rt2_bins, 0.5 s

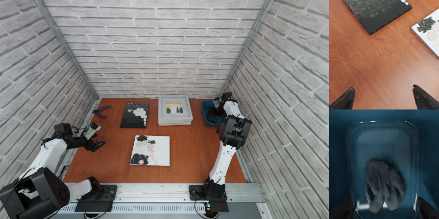R 508 -463 57, 34 0 -94, -3 -100 -1, 91. L 264 343 123, 50 -38 -78, -60 -80 1, 82. Camera -45 -57 802, 63 -1 -78, 0 -100 1

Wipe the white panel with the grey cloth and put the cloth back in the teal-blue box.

0 128 128 112 129 127 128 7 128 128 128 128 128 128 32
